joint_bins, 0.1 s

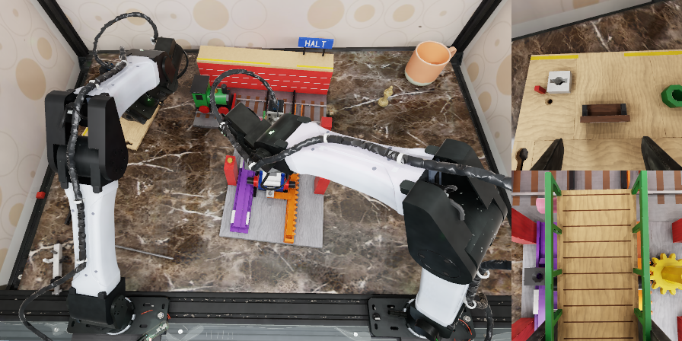R joints 51 114 85 -44 24 53, 335 -14 79, 46 -6 -89, -12 -99 1, 66. L joints -8 139 113 -55 -44 -77, 505 352 49, 18 68 -71, 96 -29 -3, 69. Camera -3 5 702, 43 3 -90, 1 -100 -3

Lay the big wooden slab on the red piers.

128 127 127 130 129 128 86 130 129 127 132 128 129 190
